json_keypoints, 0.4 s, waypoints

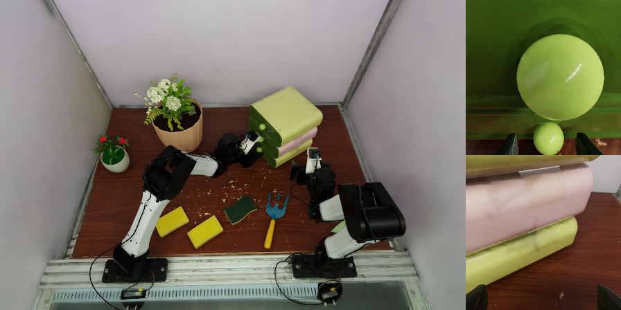R 356 -296 93, 94 0 -34, 1 -100 4, 89. L 449 -119 43, 47 -78 -40, -85 -52 1, 46. Camera -157 -12 920, 56 -1 -83, -2 -100 -1
{"right": {"points": [242.8, -295.2, 133.0, 355.3, -241.3, 90.6, 356.5, -349.8, 94.8]}, "left": {"points": [392.5, -24.7, 91.4, 421.1, -135.9, 43.5, 477.5, -101.7, 43.2]}}

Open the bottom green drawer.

{"right": {"points": [242.9, -295.2, 133.1, 355.4, -241.3, 90.8, 356.5, -349.8, 95.0]}, "left": {"points": [392.4, -27.0, 90.2, 420.9, -138.0, 41.9, 477.2, -103.8, 41.4]}}
